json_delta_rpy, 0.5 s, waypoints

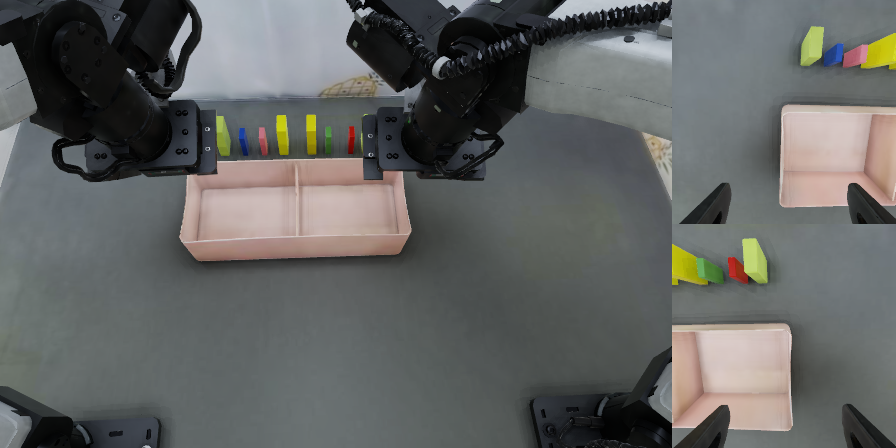R 284 -81 123, 24 2 -97, -2 -100 -3, 79. L 291 189 134, 27 -3 -96, 2 -100 3, 80. Camera -2 33 571, 43 -5 -90, -5 -100 3

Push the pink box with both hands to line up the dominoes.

{"right": {"position": {"x": -16.1, "y": -24.9, "z": 36.9}, "rotation": {"roll": -1.7, "pitch": 2.1, "yaw": 0.8}, "grip": 1.00}, "left": {"position": {"x": -19.0, "y": 21.7, "z": 28.3}, "rotation": {"roll": 1.8, "pitch": 3.0, "yaw": -1.0}, "grip": 1.00}}
